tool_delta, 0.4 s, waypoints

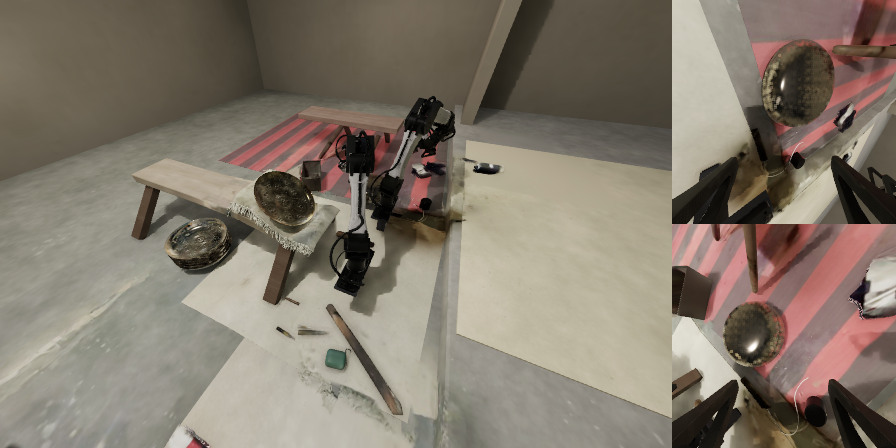R 450 574 1179, -38 83 41, 92 30 26, 94. L 135 632 1030, 29 84 47, 41 -55 73, 94. Camera 833, 0 69 73, 100 0 0

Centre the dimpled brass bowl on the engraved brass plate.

R500499499500500500501 L499498504500499500501
